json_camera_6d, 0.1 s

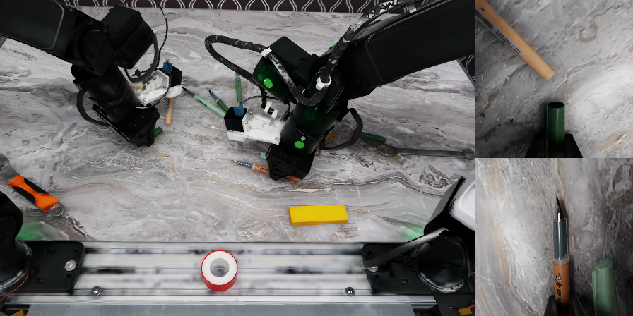R 68 22 600, -26 55 80, 35 -72 61, 11. L -171 -39 642, 15 47 87, 75 53 -41, 15. Camera 489, 3 -64 -77
{"right": {"position": [0.068, 0.022, 0.600], "rotation": [-0.902, -0.431, 0.006, 0.346, -0.716, 0.607], "gripper": 0.011}, "left": {"position": [-0.171, -0.039, 0.642], "rotation": [0.650, -0.710, 0.271, 0.746, 0.528, -0.406], "gripper": 0.015}}

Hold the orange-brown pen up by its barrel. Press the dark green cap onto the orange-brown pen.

{"right": {"position": [0.068, 0.026, 0.607], "rotation": [-0.902, -0.431, 0.007, 0.348, -0.719, 0.601], "gripper": 0.007}, "left": {"position": [-0.174, -0.031, 0.646], "rotation": [0.654, -0.698, 0.292, 0.744, 0.526, -0.412], "gripper": 0.010}}
